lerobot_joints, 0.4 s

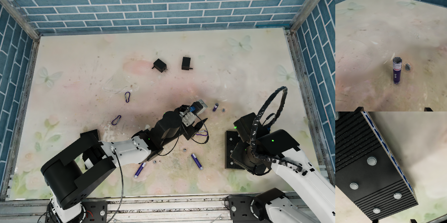R joints 20 65 40 -65 0 56, 146 -251 69, -1 0 -100, -58 -81 1, 27. L joints -53 116 54 40 2 1, 313 -122 78, 53 -76 -38, -82 -57 0, 53. Camera 52 -13 828, 35 0 -94, -3 -100 -2
{"right_j1.pos": 20.4, "right_j2.pos": 64.7, "right_j3.pos": 40.0, "right_j4.pos": -65.1, "right_j5.pos": 0.5, "right_j6.pos": 56.1, "right_grip.pos": 28, "left_j1.pos": -52.8, "left_j2.pos": 116.2, "left_j3.pos": 54.1, "left_j4.pos": 39.9, "left_j5.pos": 1.8, "left_j6.pos": 0.9, "left_grip.pos": 56}

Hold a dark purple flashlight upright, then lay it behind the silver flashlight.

{"right_j1.pos": 20.4, "right_j2.pos": 64.8, "right_j3.pos": 40.0, "right_j4.pos": -65.1, "right_j5.pos": 0.5, "right_j6.pos": 56.1, "right_grip.pos": 28, "left_j1.pos": -52.8, "left_j2.pos": 116.5, "left_j3.pos": 54.8, "left_j4.pos": 40.9, "left_j5.pos": 2.1, "left_j6.pos": 1.2, "left_grip.pos": 55}
